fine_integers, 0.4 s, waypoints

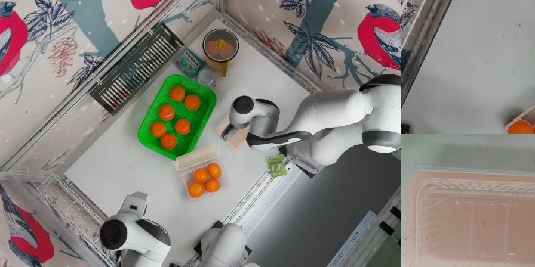R 276 -140 182, -7 0 -100, 0 -100 1, 77. L 299 396 452, 0 0 -100, 42 -91 1, 0. Camera 211 190 1523, 12 -14 -98, -74 -67 1
27629,-14009,18163,31347,-34,-1071,7664,29894,39584,45244,30631,6719,58,0

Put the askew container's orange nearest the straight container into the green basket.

23645,-4213,24547,31109,-251,-872,7800,29895,39581,45233,30640,6694,61,0
